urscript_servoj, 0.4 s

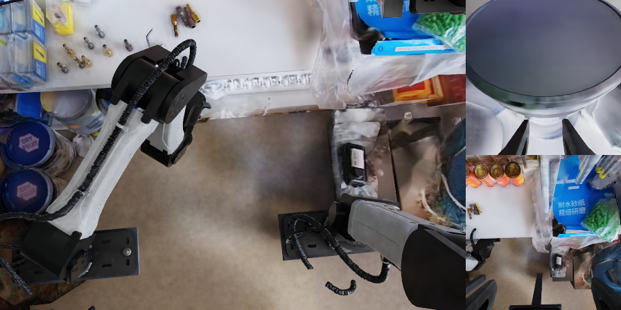R joints -13 76 97 -84 -6 -10, 272 -274 617, 46 0 -89, -2 -100 -1, 94. L joints -36 169 58 69 -30 -24, 380 56 86, 82 3 -58, 2 -100 -1, 34. Camera 7 -12 1021, 20 -6 -98, -9 -100 4
servoj([-0.2297, 1.3347, 1.6964, -1.4635, -0.1056, -0.1811]) # right
rq_move(0) # right
servoj([-0.6301, 2.9538, 1.0105, 1.2071, -0.5270, -0.4125]) # left
rq_move(163) # left

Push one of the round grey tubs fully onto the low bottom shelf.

servoj([-0.6464, 2.9752, 0.9989, 1.2949, -0.5217, -0.3952]) # left
rq_move(166) # left
